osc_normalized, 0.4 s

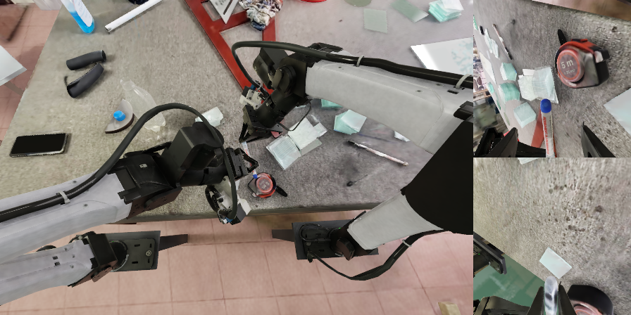R 273 -52 106, -16 51 -85, 15 -84 -53, 12. L 183 -49 118, 19 -74 -65, -15 63 -76, 56. Camera 45 -8 557, 36 -4 -93, -5 -100 2

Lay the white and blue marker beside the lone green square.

[0.000, -0.002, -0.001, 0.000, 0.008, 0.000, 1.00, -0.002, 0.003, -0.004, 0.000, 0.000, 0.000, -0.22]
